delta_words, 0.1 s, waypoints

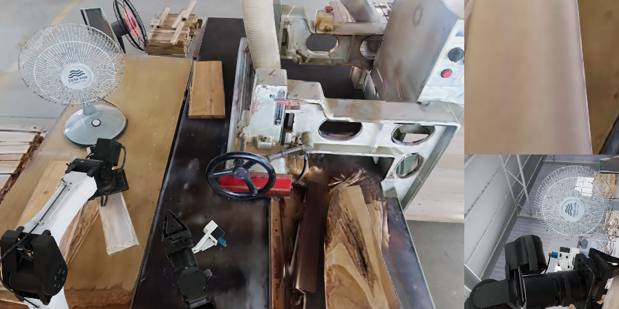R -157 734 461, -38 -29 88, -9 96 27, 94. L -385 821 634, -28 84 46, 91 7 41, 73. Camera 1019, 0 73 69, 100 0 0

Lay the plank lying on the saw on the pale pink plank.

R right 7 down 69 away 10 tipnear 12 tipright 4 open 1 L left 11 up 25 away 8 tipaway 6 close 21
